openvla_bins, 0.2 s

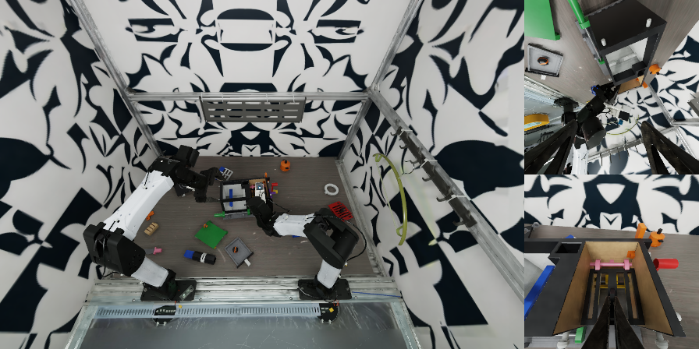R -14 106 914, -11 -41 91, 99 -9 8, 6. L -166 62 765, 62 36 70, 15 -93 34, 89. Camera 891, 1 -63 -77

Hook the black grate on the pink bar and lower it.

127 134 132 143 124 130 0 128 128 128 128 128 128 252
